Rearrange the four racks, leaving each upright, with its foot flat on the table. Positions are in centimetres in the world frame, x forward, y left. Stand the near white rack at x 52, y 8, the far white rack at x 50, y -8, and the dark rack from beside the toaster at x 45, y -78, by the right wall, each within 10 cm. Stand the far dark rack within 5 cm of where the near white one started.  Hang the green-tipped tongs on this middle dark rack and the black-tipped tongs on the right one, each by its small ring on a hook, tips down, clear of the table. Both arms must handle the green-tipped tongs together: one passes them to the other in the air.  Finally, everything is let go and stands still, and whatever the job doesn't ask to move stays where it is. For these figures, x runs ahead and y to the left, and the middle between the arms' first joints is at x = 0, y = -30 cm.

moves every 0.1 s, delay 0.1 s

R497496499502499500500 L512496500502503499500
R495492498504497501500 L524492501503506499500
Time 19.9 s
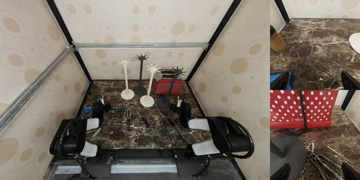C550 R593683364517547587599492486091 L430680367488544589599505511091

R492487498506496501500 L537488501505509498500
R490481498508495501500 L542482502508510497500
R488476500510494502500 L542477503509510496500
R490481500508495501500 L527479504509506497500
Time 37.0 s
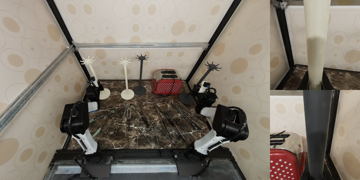C550 R628647387512498599599500488018 L418646401485497599599499515019

R497527497495499502490 L501529497494501500490
R498526498495499502490 L501528497494500500490
R498524498494498502490 L500527497494500500490
R498523498495498502490 L501527497494500500490
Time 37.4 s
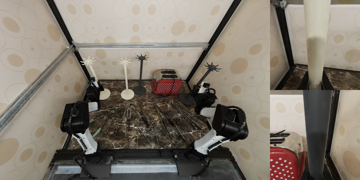C550 R628648387512498599599500488018 L418646401485497599599499515019

R498523498495498502490 L501528497494501500490
R498523498495498502490 L501528497494501500490
R498522498495499502490 L501526497494501499490
R498516498496499502490 L500518498495500500490
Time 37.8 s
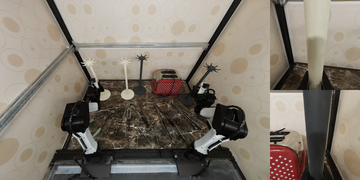C550 R628652387511501599599501489018 L418651400485500599599499515019

R499507499 L500506499
R499506500 L500502500
R499506500 L499503500
R499505500 L499502500
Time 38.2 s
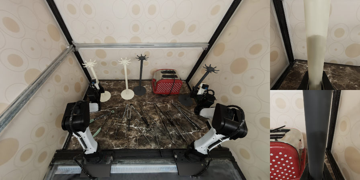C550 R628652387511501599599501489018 L418652400485501599599500515019

R499505500 L500502500
R499505500 L499502500
R499505500 L499502500
R500505500 L500502500
R500505500 L500502500
R500505500 L500502500
R500505500 L500502500
R499505500498500501540 L500502500499500500540
R500505500498500501540 L500502500499500500540
R500506500497500501540 L500503500499500500540
R500509500496500501535 L500507500497500499535
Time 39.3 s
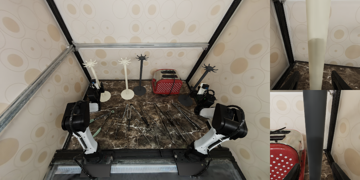C550 R628650387511499599599500489062 L418651400485499599599500515062

R500510500496500502529 L500507500497500499529
R500510500496500501512 L500507500497500499512
R500509500496500501500 L500507500497500499500
R500507500497500501500 L500507500497500499500
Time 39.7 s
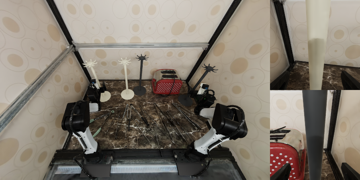C550 R628652387511501599599501489090 L418651400485499599599500515090

R500504500 L500505500
L500503500
hold
R499499487 L501500493
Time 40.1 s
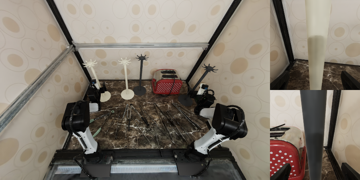C550 R628653387511503599599502489090 L418653400485502599599500515090

R497498474 L502499487
R490496463 L503500479
R485485460504498498500 L504504474
R480481462506496497500 L504505473
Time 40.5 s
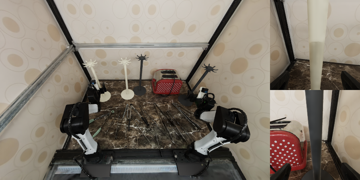C550 R625657377511508599599503489090 L419652395485502599599500515090

R471482475506494497500 L507503475501501500500
R463486487505493497500 L510501476
R456488496505492498500 L513501477502502500500
R467489499504494498500 L511501483
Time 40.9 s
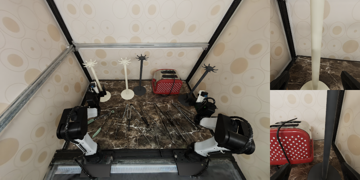C550 R614655371502506600600503498090 L420652388485503599599500515090

R471489499504496498500 L516501488501504500500
R470488501504497498500 L521502491501505500500
R463489501504496499500 L525503490501506500500
R471491501504497499500 L520504492500505500500
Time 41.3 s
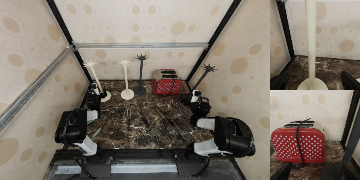C550 R601655371493505600600502507090 L424651385489502599599500511090

R474491500503498499500 L520503494500504500500
R472490501504498499500 L522503497500505500500
R464490501504496499500 L527505497500506500500
R472491501503497499500 L521507497499505500500
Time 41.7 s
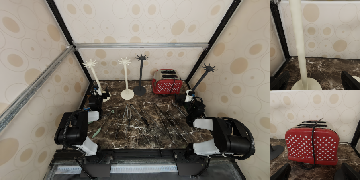C550 R589655372485505599599502515090 L431650385494501600600500506090

R475491501503498500500 L520507497499505500500
R472491502503498500500 L521507498499505500500
R465491503503497500500 L526507498499506500500
R472491503504497500500 L521507498499505500500
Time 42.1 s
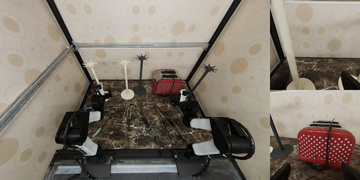C550 R577655372478505597598502522090 L437650385499501600600500501090

R474490506504498500500 L520507499499504500500
R472490508504498500500 L521507500499504500500
R464488509504497500500 L526507500499506500500
R472488507504497500500 L520507501499504500500
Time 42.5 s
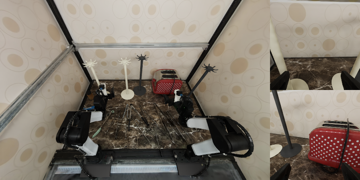C550 R568655372472506596596501528090 L442650385504501600600500496090

R474490507504498501500 L519507502499504500500
R471492508503498501500 L520507503499505500500
R463492509503497501500 L525507503499506500500
R469489507504497501500 L520509503499505500500
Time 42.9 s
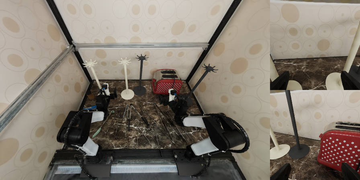C550 R554655373464506593593501536090 L449649385509500600600500491090

R473489511504498501500 L521511503498505500500
R471491514503498501500 L522512504498505500500
R464492518503497501500 L527510504498506500500
R470493513502498501500 L522510504498505500500
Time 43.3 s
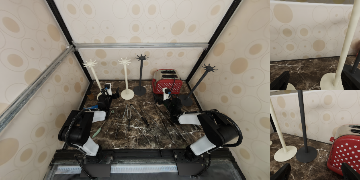C550 R543654376458504591591501542090 L455649385514499599599500486090

R474495517501499500500 L521511504498505500500
R475496522501500500500 L522513504497505500500
R468496529501499500500 L527514504497506501500
R475498522 L522514503497505501500
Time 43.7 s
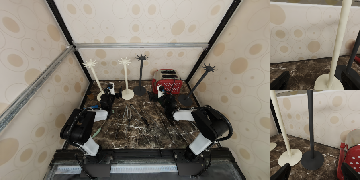C550 R533653382455503589589501545090 L461648386519499598598500481090

R478500524 L521514503497505501500
R483500527500501500500 L520515503497504500500
R482499530 L522515503497505500500
R483500526 L521515503497505501500
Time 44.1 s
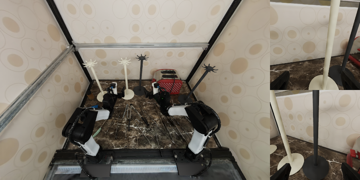C550 R526653390453503588589501547090 L467648386523499597597500477090

R487500519 L515514502497504501500
R490501516 L513513502497503501500
R492501515 L513514502497503501500
R493500514 L513515502497503501500
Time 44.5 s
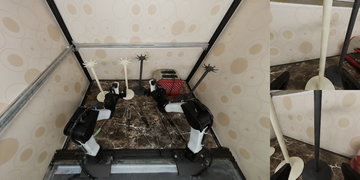C550 R523653395453503588588500547090 L470648387525498597597500475090

R494500513 L512515502496503501500
R494499512 L511516502496503501500
R495499512 L511515502497503501500
R495499512 L512515501497503501500
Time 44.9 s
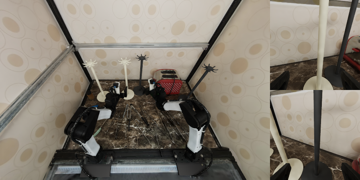C550 R521653398453503588588500547090 L471648387526498596596500474090

R495500510 L512515501497503501500
R497500507 L510514501497503501500
R498500505 L508514501497502501500
R498499504 L507515501497502501500
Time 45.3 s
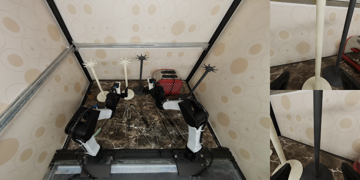C550 R521653399453504588588500547090 L472648387527498596596500473090

R498499504 L507515501497502501500
R498499504 L507515501497502501500
R499499503 L506512501497502500500
R500499502 L504506500
